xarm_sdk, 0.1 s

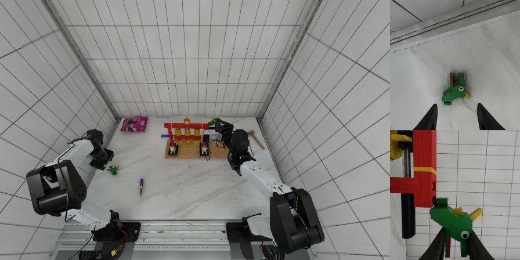R 434 -173 281, 93 37 1, -1 1 100, 28. L 303 444 75, 6 20 -98, 96 -27 0, 51. Camera -47 -62 794, 64 1 -77, 0 -100 -1
right.set_servo_cartesian([434.2, -173.1, 281.4, 89.6, 0.7, 111.4])
right.set_gripper_position(257)
left.set_servo_cartesian([303.3, 444.2, 74.9, 179.7, -11.8, 74.6])
left.set_gripper_position(472)

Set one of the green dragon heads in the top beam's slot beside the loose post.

right.set_servo_cartesian([435.1, -173.0, 280.4, 89.4, 0.6, 111.3])
right.set_gripper_position(130)
left.set_servo_cartesian([303.2, 444.2, 74.9, 179.7, -11.8, 74.6])
left.set_gripper_position(474)
